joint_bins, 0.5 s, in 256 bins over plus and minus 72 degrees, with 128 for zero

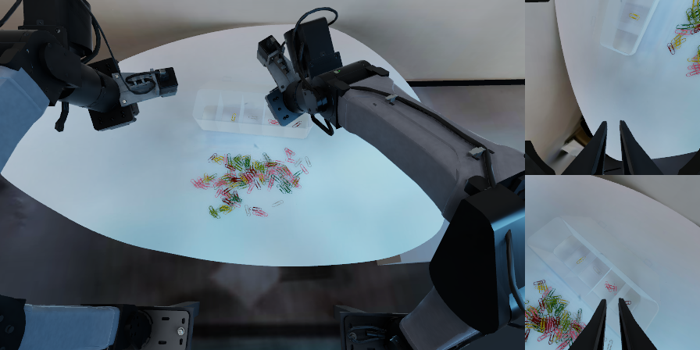R joints 25 112 86 -28 -4 -13, 455 -21 109, 50 32 -80, 61 -79 6, 18. L joints 2 95 85 -54 1 74, 398 264 167, 42 1 -91, -87 -29 -40, 19. Camera 94 3 612, 35 2 -94, 3 -100 -1

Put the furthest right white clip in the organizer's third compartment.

127 114 93 133 137 151 51 128 128 128 128 128 128 54
